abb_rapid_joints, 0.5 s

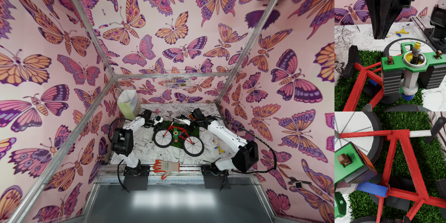R joints 30 84 71 -48 -18 -25, 284 -87 188, 25 50 -83, 86 -50 -4, 9. L joints -12 100 68 -48 75 78, 285 79 199, -14 -96 -25, -99 15 0, 41. Camera -116 49 883, 64 1 -77, 0 -100 -2
T_ROB_R: MoveAbsJ [29.8,83.6,70.6,-48.1,-18.1,-25.1], vmax, fine, tool0;
T_ROB_R: g_MoveTo 8.8;
T_ROB_L: MoveAbsJ [-12.3,99.6,68.4,-48.3,74.6,78.3], vmax, fine, tool0;
T_ROB_L: g_MoveTo 40.7;

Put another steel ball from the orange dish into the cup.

T_ROB_R: MoveAbsJ [36.3,75.0,64.9,-40.6,-21.6,-23.5], vmax, fine, tool0;
T_ROB_R: g_MoveTo 4.9;
T_ROB_L: g_MoveTo 39.9;
